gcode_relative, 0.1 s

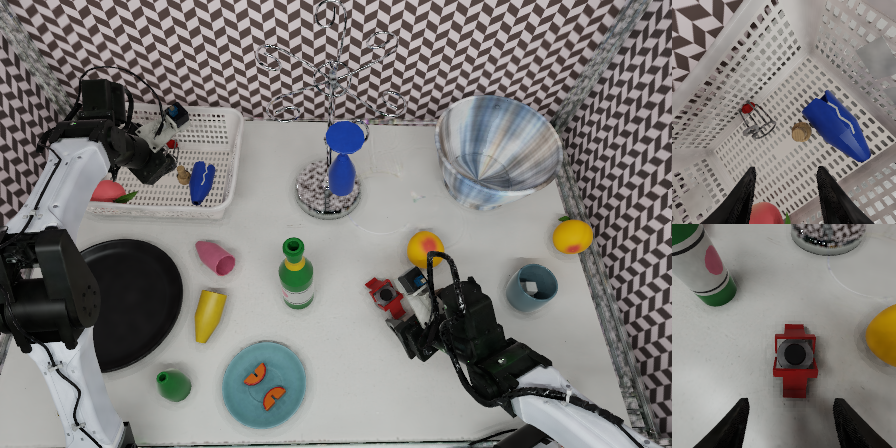R 250 -152 64, 56 44 -70, 62 -79 1, 68. L 551 315 114, 52 -16 -84, -66 -70 -28, 51. Camera -12 4 851, 49 -4 -87, -2 -100 3

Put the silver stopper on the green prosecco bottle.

T1 G91 G1 X-0.2 Y0.1 Z-0.3 A0.0 B0.0 C0.0 S67.7
T2 G91 G1 X0.0 Y0.0 Z0.0 A0.0 B0.0 C0.0 S52.2
